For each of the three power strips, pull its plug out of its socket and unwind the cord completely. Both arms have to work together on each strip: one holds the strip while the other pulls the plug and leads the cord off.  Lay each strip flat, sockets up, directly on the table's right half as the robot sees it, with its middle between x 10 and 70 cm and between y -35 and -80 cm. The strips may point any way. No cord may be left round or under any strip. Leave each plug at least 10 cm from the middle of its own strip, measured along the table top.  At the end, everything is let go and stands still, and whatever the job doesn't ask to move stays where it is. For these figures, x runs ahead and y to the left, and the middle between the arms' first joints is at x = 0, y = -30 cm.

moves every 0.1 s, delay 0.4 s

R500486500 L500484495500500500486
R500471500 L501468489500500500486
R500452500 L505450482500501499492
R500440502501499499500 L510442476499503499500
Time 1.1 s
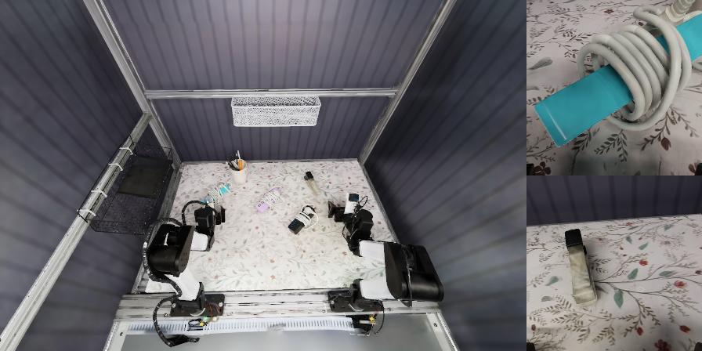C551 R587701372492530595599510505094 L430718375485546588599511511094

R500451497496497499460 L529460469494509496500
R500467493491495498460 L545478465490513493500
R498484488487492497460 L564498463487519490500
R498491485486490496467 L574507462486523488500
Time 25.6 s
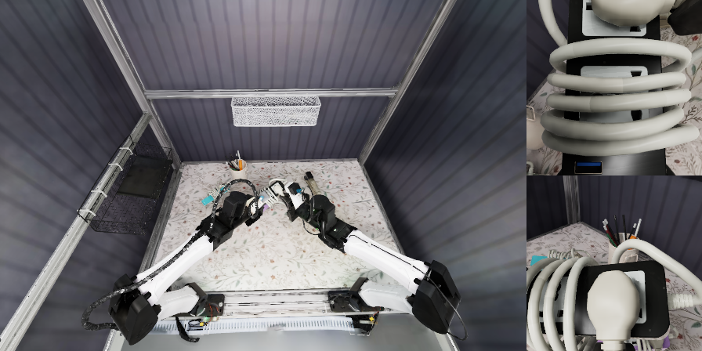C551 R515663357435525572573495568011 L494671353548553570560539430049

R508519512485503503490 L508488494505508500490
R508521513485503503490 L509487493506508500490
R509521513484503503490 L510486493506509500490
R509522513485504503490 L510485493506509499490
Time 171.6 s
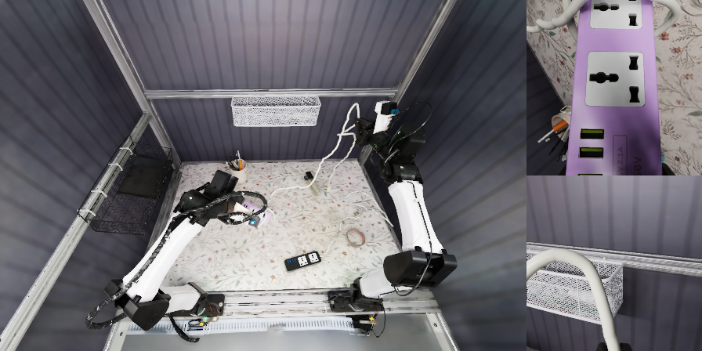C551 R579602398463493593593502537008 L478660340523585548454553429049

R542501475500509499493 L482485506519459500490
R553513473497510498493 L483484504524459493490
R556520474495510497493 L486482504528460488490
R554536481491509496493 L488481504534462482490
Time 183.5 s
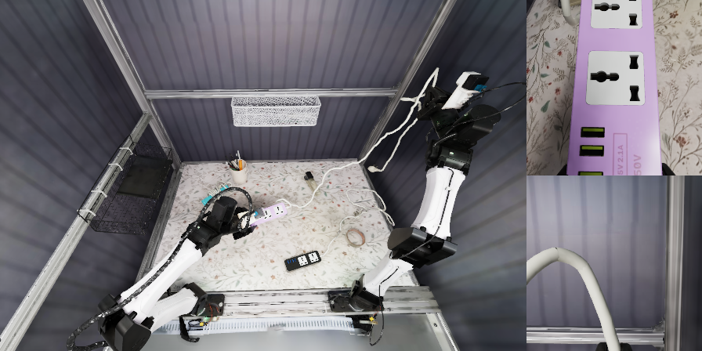C551 R627576398496470595600502505008 L491678337557568546534531411049

R499498502 L541549493488502494490
R499499502 L534546494493500494490
R499500501 L526540496496500495490
L522536498498499496490
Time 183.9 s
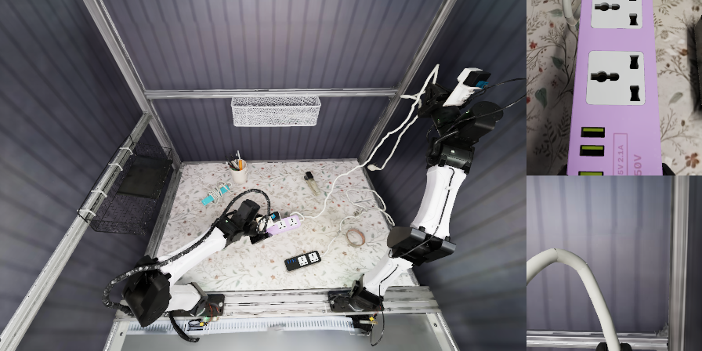C551 R626573398495469595600502506008 L506697334560576526530509405049

R500498499 L515523499
R500497499 L508512499
R500497499 L503505499
R500498499 L501503499
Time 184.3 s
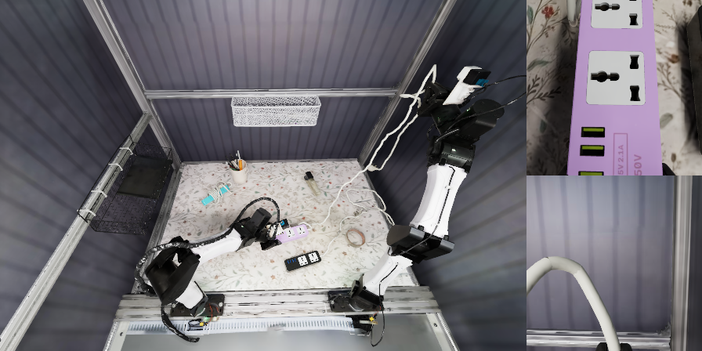C551 R625573399494471595600502507008 L516712332563575519528501404049

L501504499
R501502501 L500505498
L500505498
L500504498
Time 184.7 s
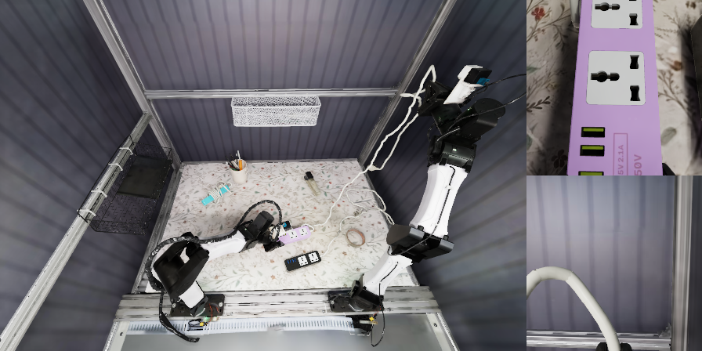C551 R625572398494470595600502507008 L519716332565574519529500404049

L499504499
L499503499
L499503499
L498502499
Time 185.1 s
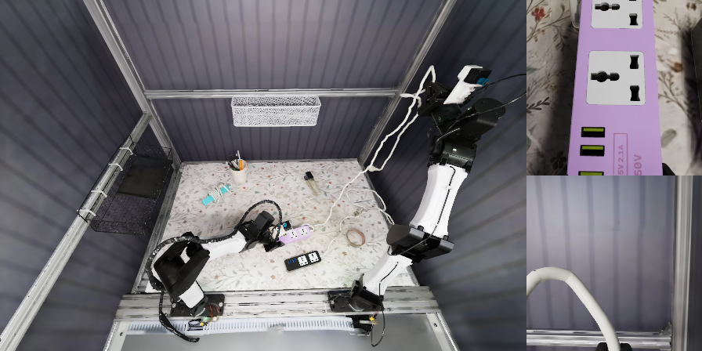C551 R625573398494471596600502507008 L519716332565574519529499404049

L499502499
L499501499
hold
hold
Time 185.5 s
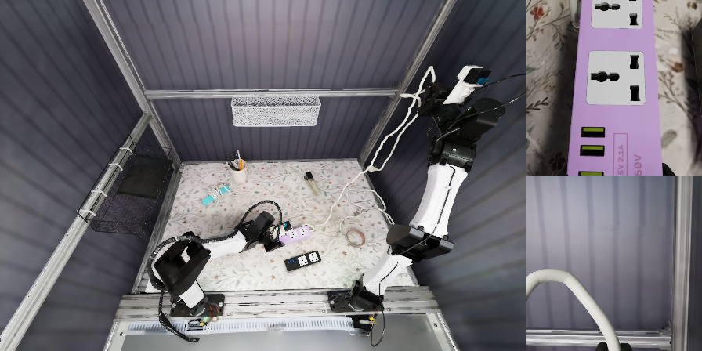C551 R625573399494471596600503507008 L519717332565574519529499404049

hold
hold
hold
hold
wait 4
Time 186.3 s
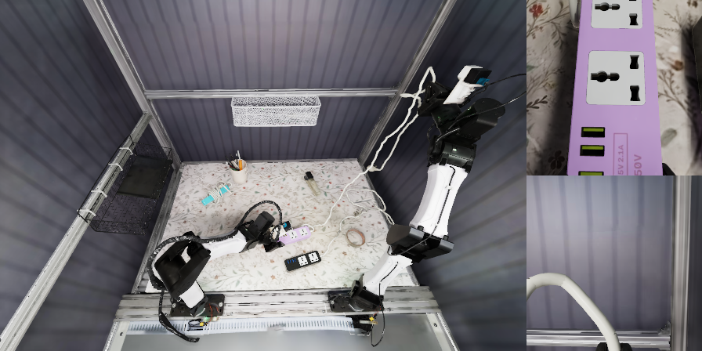C551 R625573399494471596600503507008 L519717332564574519529499404049

hold
hold
hold
L501504499
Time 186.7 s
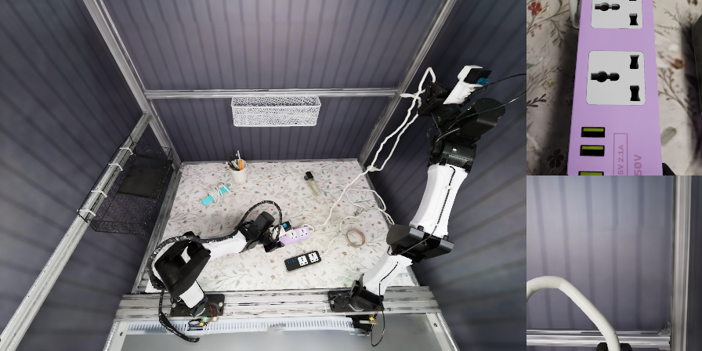C551 R625573399494471596600503507008 L519717332564575519529499404049

L502509498500502500490
L502514497
L502517497
L501515496
L501512496501502499490
L501510496
L501509497
L501510497
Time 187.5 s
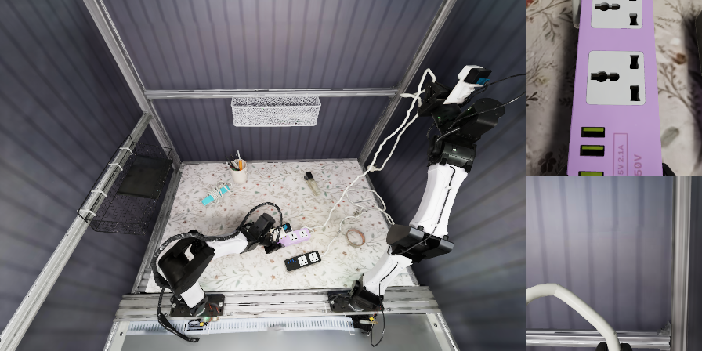C551 R625572399494471596600503507008 L519721331564575518529499404049

L499510497
L499510497
L498510497
L498509497
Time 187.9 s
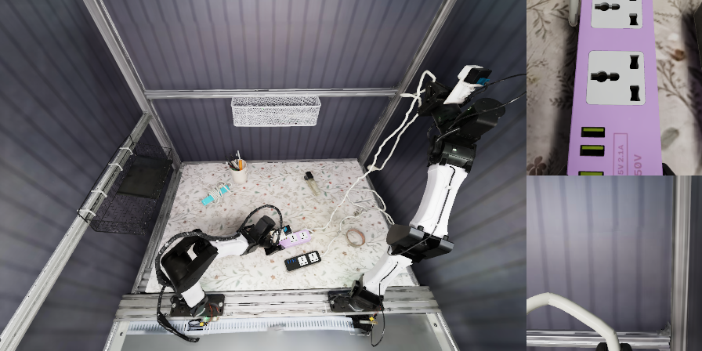C551 R625572398494471596600502507008 L520723331565574518528499404049

L497507497
L497506498
L497506498
L497506498
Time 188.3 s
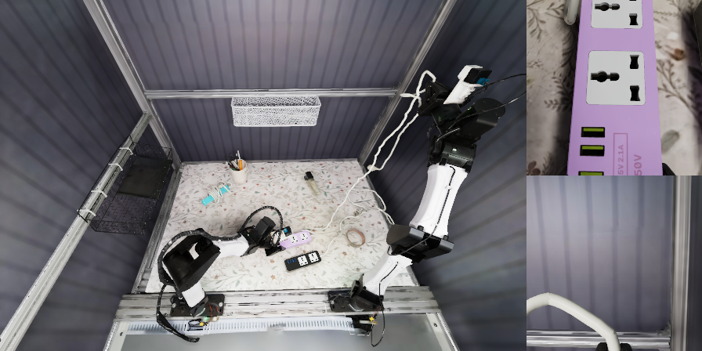C551 R625572398494471596600502507008 L520724330566573518527500404049

L497506498
L497505498
L497504498
L497504498
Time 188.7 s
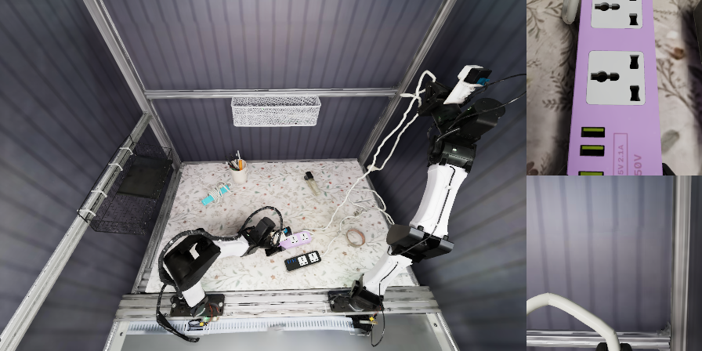C551 R625572398494471596600502507008 L520724330566573518527500404049

L497504498
L497503499
L497503499
L498503498
L497503498
L497503498
L497503499
L498503499
L498503499
L499502499
L499502499
L499502499
L499502499
L499502499
L499502499
L499502499
L499502499
L499502499
L499502499
R499516502495499496493 L499502499
R498532504491499492493 L499502499
R497553505485498487493 L499502499
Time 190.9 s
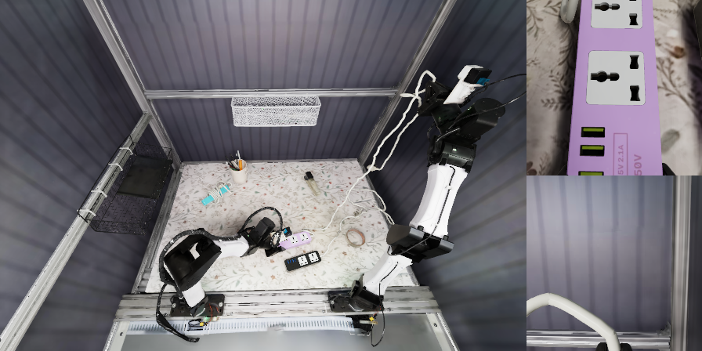C551 R625572398494471596600502507008 L520725330566573518527500404049

R492558500483497482493 L499502499
R488559494483495477493
R487560491482495475493
R487565492481494473493
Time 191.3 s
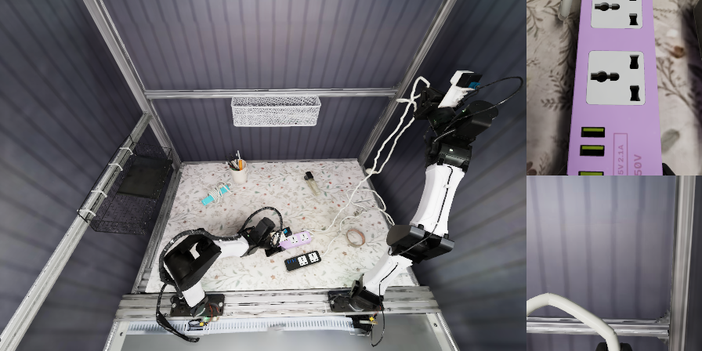C551 R626581402493479597600501507008 L520725330566573518527500404049

R489570494479494473493
R489573497477493473493
R489574498476493473493
R488575503473493472493
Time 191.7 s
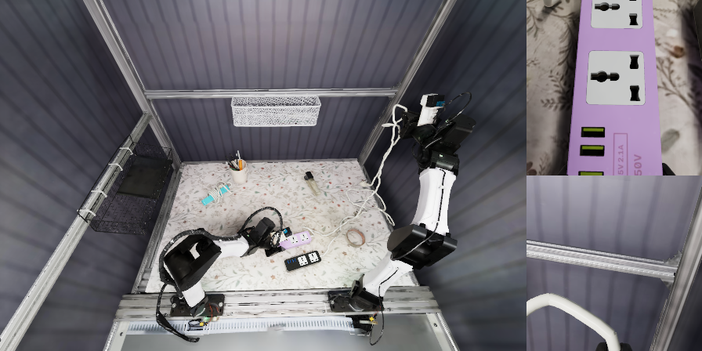C551 R625605406489502599598485511008 L520725330566573518527500404049

R489582508469494472493
R493588512465495472493
R495585509464495472493
R497580505464495471493
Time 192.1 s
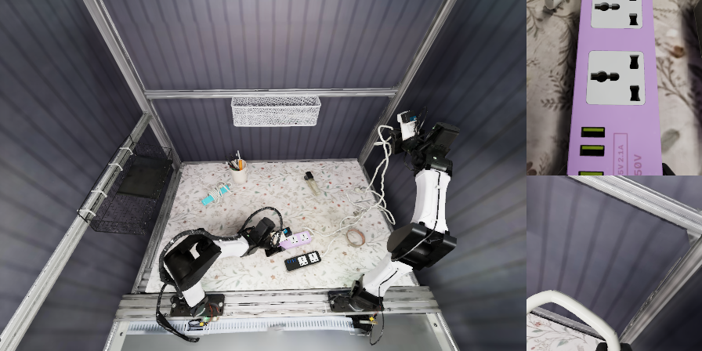C551 R623625406488525596591464521008 L520725330566573518527500404049

R497576501465496471493
R497575499467496473493
R498576497468497476493
R501574496475498482493
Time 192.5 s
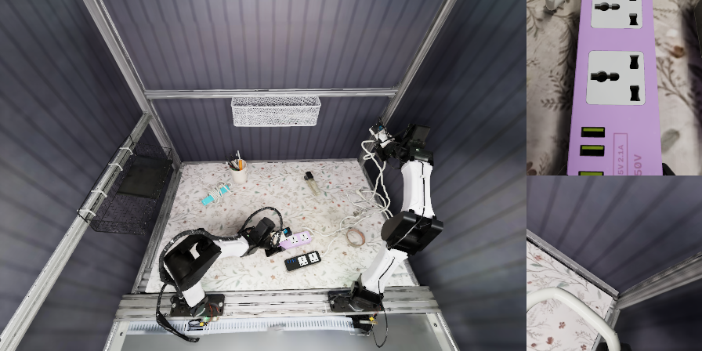C551 R620649413494555583577449539008 L520725330566573518527500404049

R502569495481499487493
R502565495488500493493
R502557501494500496493
R499549507
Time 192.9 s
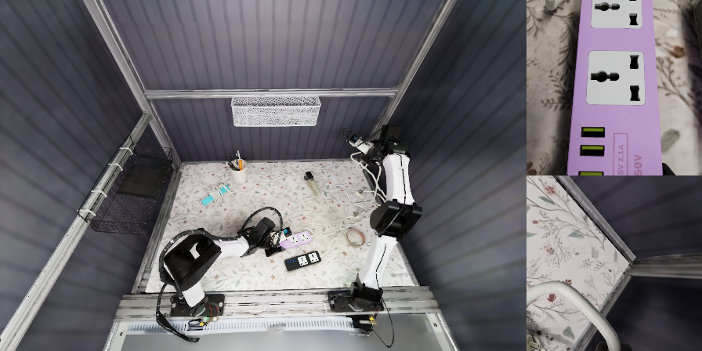C551 R617670418508576565560444557008 L520725330566573518527500404049

R498541510503499498493
R497534511504499499514
R496532509503499499508
R497523507502499500506
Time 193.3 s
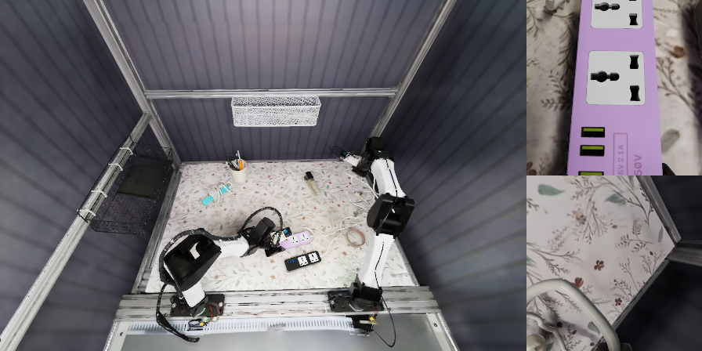C551 R617694416514585551556450566008 L520725330566573518527500404049

R497523505
R496527501499499501514
R496531498498499501514
R495532496497499501508
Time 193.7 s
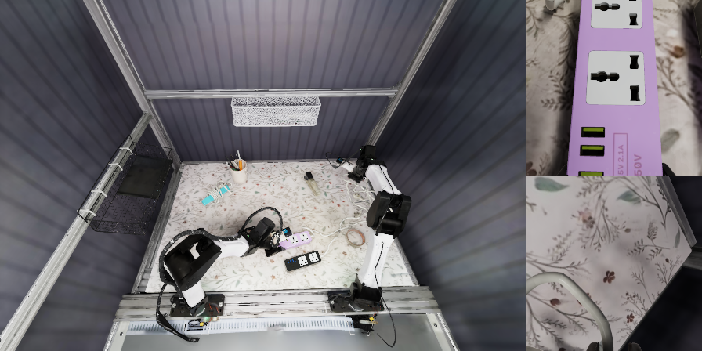C551 R617704418516583554555447565017 L520725330566573518527500404049

R496531497497499501500
R496527497497499501500
R495525497497499502500
R495520496497499502500
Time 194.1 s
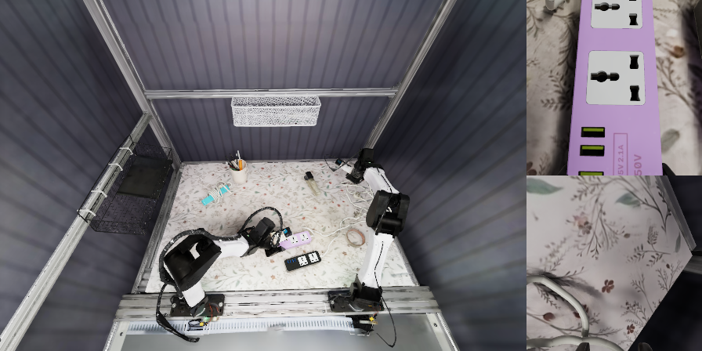C551 R617709420517581556555445563029 L520725330566573518527500404049

R495517495497499502500
R495514495496499502500
R495513494496499502500
R495513494496499502500
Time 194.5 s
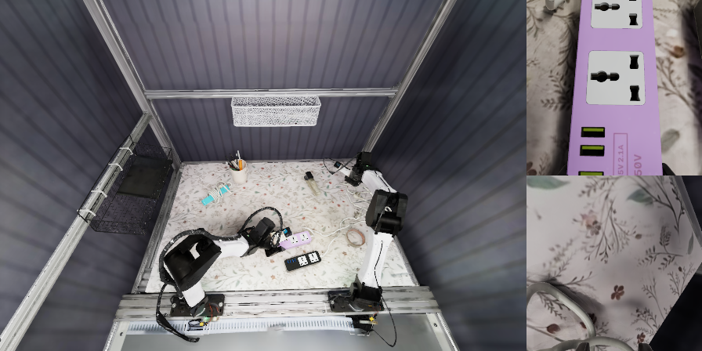C551 R617714420517581556555445563029 L520725330566573518527500404049

R495513494496499502500
R495513494496499502500
R495511495496499502500
R496507496497499502500
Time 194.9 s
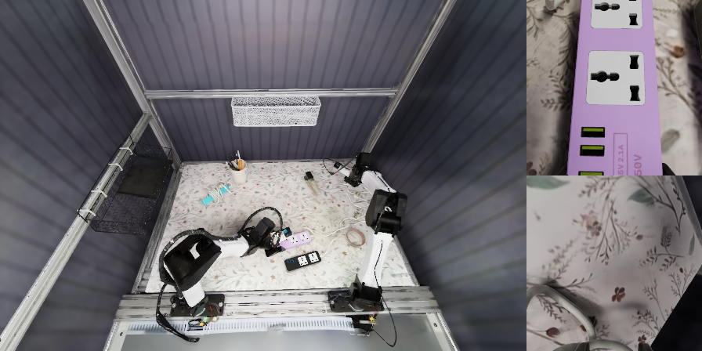C551 R618714420517581557555444563029 L520725330566573518527500404049

R497503497
R498501498
hold
hold
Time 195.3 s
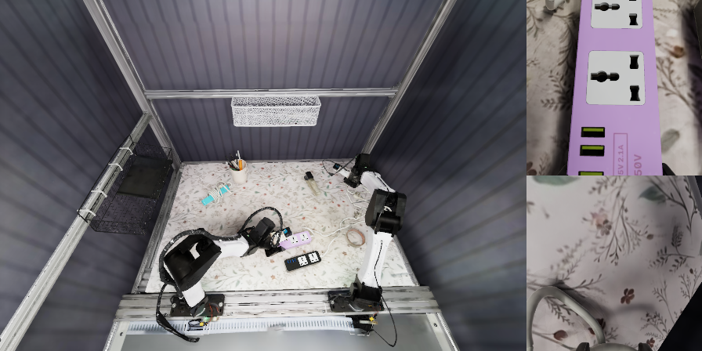C551 R617717420516582555555446564029 L520725330566573518527500404049

hold
hold
hold
R501498501
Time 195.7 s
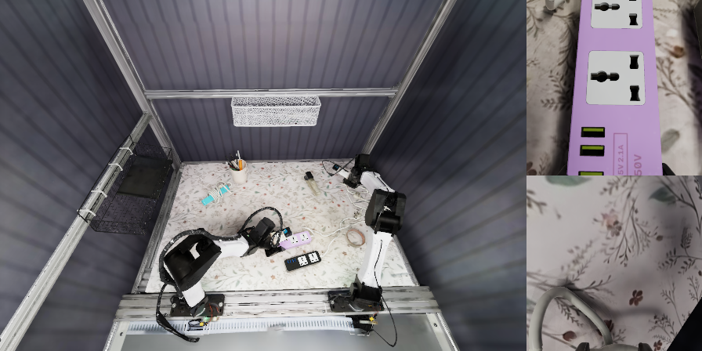C551 R616718419515583554555448565029 L520725330566573518527500404049

hold
R501498501
R501498501
R501498501
R513499491496499496471
R526501480492499492471
R542501467487498486488
R557501456483498481500
R569500446479497478500
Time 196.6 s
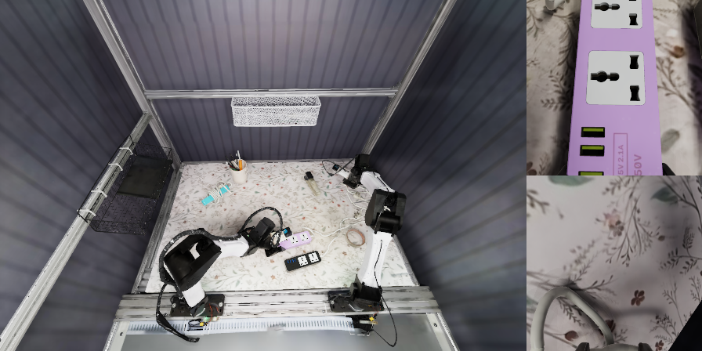C551 R616718419515583553555449566021 L520725330566573518527500404049

R572498439476496476500
R573494436474495474500
R571491435474494473500
R570489436473494472500
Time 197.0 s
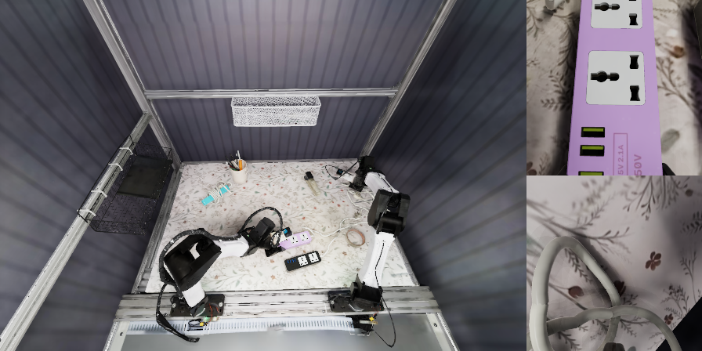C551 R626721411521588543549452573000 L520725330566573518527500404049

R571488436471494471500
R571490439469494469500
R570494440467495467500
R570498437463496465500
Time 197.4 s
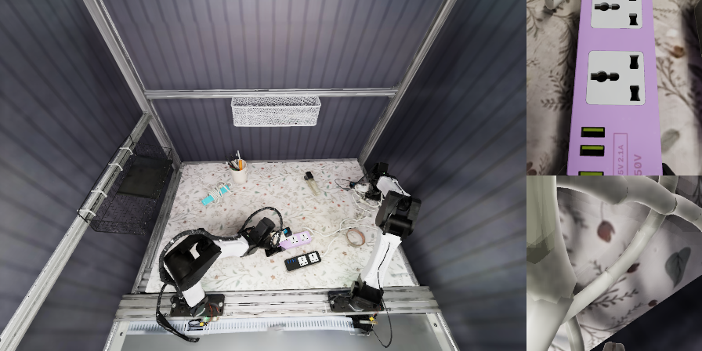C551 R646725395538589524537462585000 L520725330566573518526500404049

R568501438461502467500
R556502446467505472500
R555503444470509474500
R554505443473512476500
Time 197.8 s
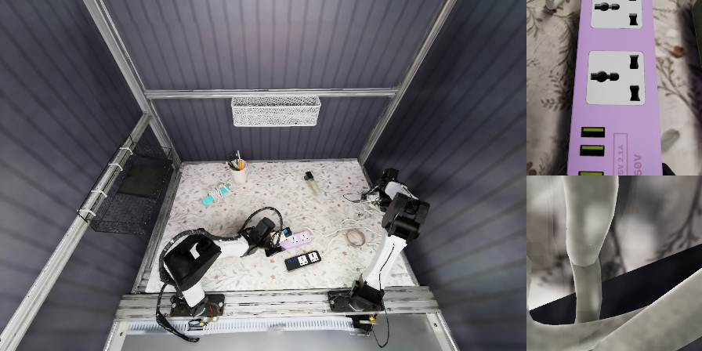C551 R663726383557581510522474594000 L520725330566573518526500404049

R554505442474513476500
R554506442474513477500
R554506441474513477500
R554506442474513477500
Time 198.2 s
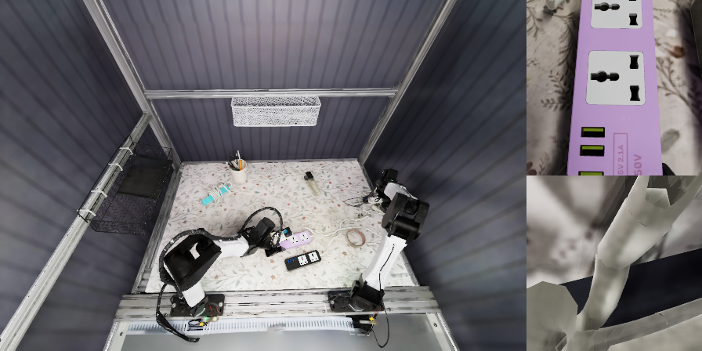C551 R664724383562578510512479597000 L520725330566573518526500404049

R554506441474513477500
R554506441474513477500
R554506441474514477500
R554506441474514477500
R554506441474514477500
R554506441474514477500
R554506441474514477500
R500500500500500500500
hold
R503501497
R504501497
R504501497
R504501497
R504501497
R504501497
R504501497
R503501497
R501496497
R499491497
R494483497
R490475497
R481461498
R475447499
R467432502502500498500
R462421504504500497500
